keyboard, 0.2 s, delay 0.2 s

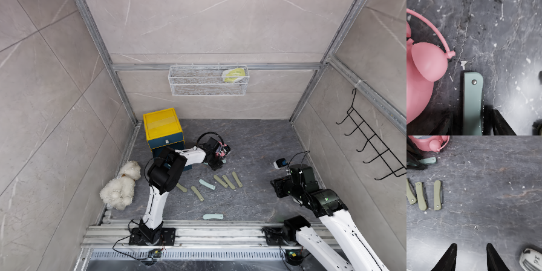R 323 707 324, -16 77 62, 97 0 26, 34. L 82 860 510, 42 87 25, 51 0 -86, 43. Camera 875, -1 76 65, 100 1 0

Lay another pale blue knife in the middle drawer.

R> x1 L> x4
